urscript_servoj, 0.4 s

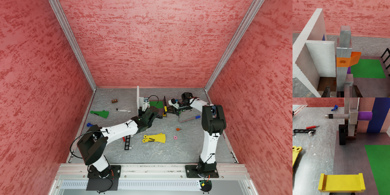R joints 5 121 84 -43 -70 -81, 392 -110 116, -4 94 -34, 100 4 0, 18. L joints -51 93 61 -2 -48 -27, 367 50 207, 93 4 -37, 4 -100 0, 28. Camera -126 56 892, 64 -1 -77, 0 -100 1
servoj([0.0950, 2.1205, 1.4617, -0.7590, -1.2207, -1.4141]) # right
rq_move(206) # right
servoj([-0.8888, 1.6208, 1.0724, -0.0394, -0.8364, -0.4649]) # left
rq_move(178) # left

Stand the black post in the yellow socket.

servoj([0.0991, 2.1277, 1.4560, -0.7469, -1.1995, -1.4099]) # right
rq_move(255) # right
rq_move(176) # left
